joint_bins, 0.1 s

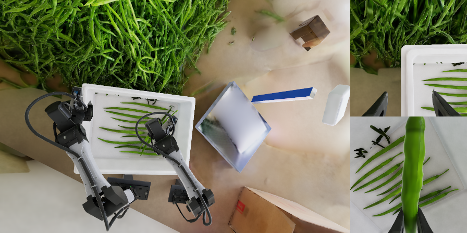R joints 42 123 98 -62 9 69, 334 98 246, 15 -6 -99, -46 -89 -1, 15. L joints 43 116 88 -34 21 32, 396 462 284, 56 5 -83, 11 -99 1, 58. Camera 406 290 1189, 2 -27 -96, 21 -94 27

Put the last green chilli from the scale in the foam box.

129 132 123 137 128 129 40 128 128 128 128 128 128 161
